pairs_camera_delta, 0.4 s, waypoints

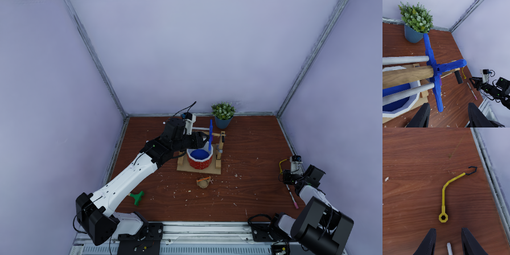R 517 243 865, 15 -7 99, 99 9 -15, 35. L 51 44 708, 72 -12 68, 68 -7 -73, 50. Camera 895, -3 -64 -77

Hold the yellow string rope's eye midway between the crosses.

R: position x=-4 y=+6 z=+11 rotation rx=+0.9 ry=-2.2 rz=-0.1 grip=+1 | L: position x=+0 y=+0 z=+0 rotation rx=+0.2 ry=+0.0 rz=+0.1 grip=-1
